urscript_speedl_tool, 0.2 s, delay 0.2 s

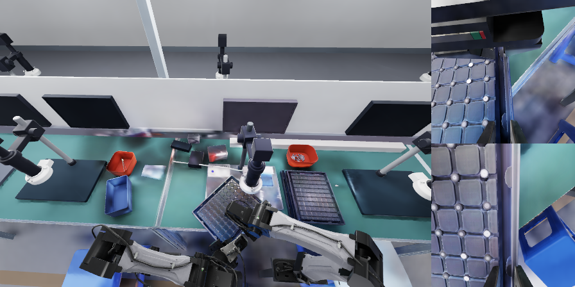R 117 776 182, 0 97 24, 69 17 -71, 15. L 52 774 117, 47 61 63, 64 26 -72, 15. Camera 890, -1 78 62, 100 1 0

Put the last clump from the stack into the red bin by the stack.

speedl(in_tool([0.204, 0.108, -0.001, -0.08, 0.11, 0.58]), a=5) # right
rq_move(255) # right
speedl(in_tool([0.148, 0.048, 0.145, -0.47, 0.13, 0.37]), a=5) # left
rq_move(255) # left
